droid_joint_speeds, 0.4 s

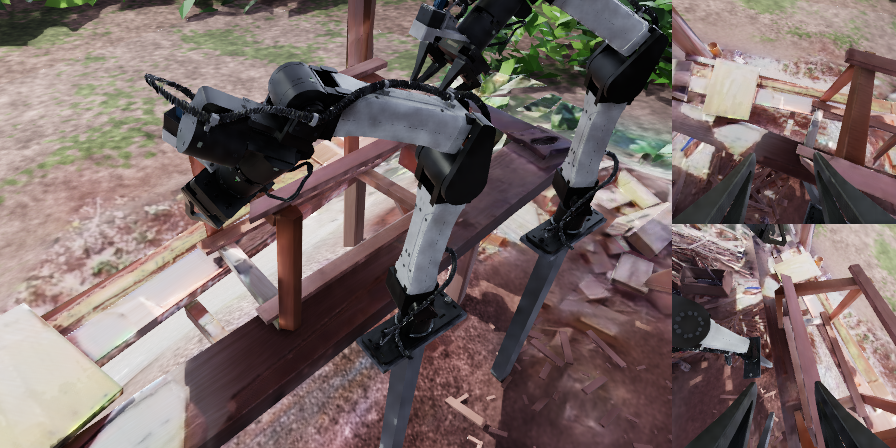R joints 56 93 123 -76 -21 -20, 158 115 401, 7 74 -67, 100 -9 0, 59. L joints 73 83 104 -78 31 39, 172 507 352, 63 30 -71, 43 -90 0, 60. Camera -363 667 814, 59 -42 -69, -58 -82 0

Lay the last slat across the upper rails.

[0.00, -0.01, -0.01, 0.00, 0.00, 0.00, 0.37, 0.00, 0.00, 0.00, 0.00, 0.00, 0.00, 0.37]
